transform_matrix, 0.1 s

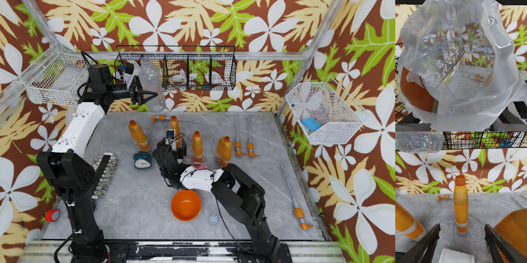R 424 51 159, 98 1 -20, 0 -100 -4, 79. L 526 120 372, 31 -95 -11, -95 -30 -5, 73. Camera -44 -58 800, 63 0 -78, 0 -100 0
right matrix: 0.204 -0.002 0.979 0.424 -0.040 -0.999 0.006 0.051 0.978 -0.040 -0.204 0.159; gripper: 0.079
left matrix: -0.012 -0.952 0.306 0.526 -0.119 -0.303 -0.946 0.120 0.993 -0.048 -0.109 0.372; gripper: 0.073

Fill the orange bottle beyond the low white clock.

right matrix: 0.239 0.006 0.971 0.431 0.000 -1.000 0.006 0.052 0.971 -0.001 -0.239 0.142; gripper: 0.080
left matrix: 0.011 -0.956 0.294 0.534 -0.104 -0.294 -0.950 0.123 0.994 -0.020 -0.103 0.365; gripper: 0.061
